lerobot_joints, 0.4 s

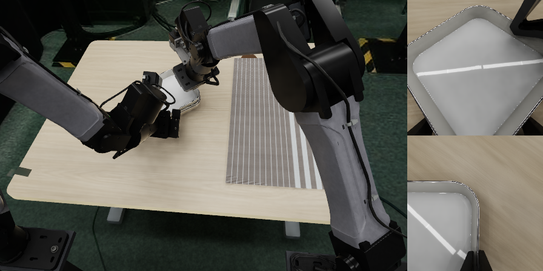R joints 36 131 97 -20 1 -5, 463 28 44, 48 33 -81, 63 -78 5, 6. L joints -45 108 39 26 -31 -26, 350 94 24, 81 -7 -59, -9 -100 -1, 92. Camera -127 -99 567, 61 11 -79, 11 -99 -5
{"right_j1.pos": 36.0, "right_j2.pos": 131.0, "right_j3.pos": 97.4, "right_j4.pos": -20.0, "right_j5.pos": 1.0, "right_j6.pos": -4.5, "right_grip.pos": 6, "left_j1.pos": -44.7, "left_j2.pos": 107.6, "left_j3.pos": 38.5, "left_j4.pos": 26.0, "left_j5.pos": -31.0, "left_j6.pos": -26.0, "left_grip.pos": 100}

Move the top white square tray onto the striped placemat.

{"right_j1.pos": 30.2, "right_j2.pos": 129.2, "right_j3.pos": 101.3, "right_j4.pos": -26.2, "right_j5.pos": -20.0, "right_j6.pos": 2.8, "right_grip.pos": 0, "left_j1.pos": -44.3, "left_j2.pos": 107.8, "left_j3.pos": 38.6, "left_j4.pos": 26.3, "left_j5.pos": -30.3, "left_j6.pos": -25.6, "left_grip.pos": 100}
